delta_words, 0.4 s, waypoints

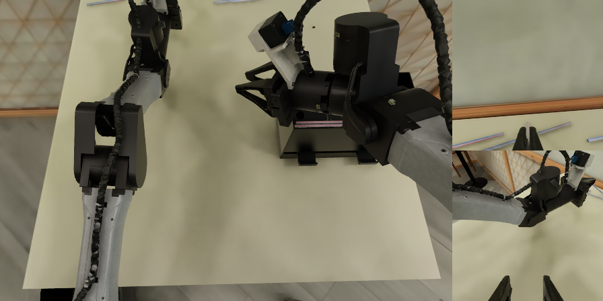R 44 432 297, -79 45 41, 50 10 86, 30. L -135 547 638, 6 -7 100, 100 0 -6, 5. Camera 654, 2 92 38, 100 -2 0

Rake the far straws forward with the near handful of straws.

R tipaway 0 open 1 L left 3 up 34 near 39 tipnear 6 close 2
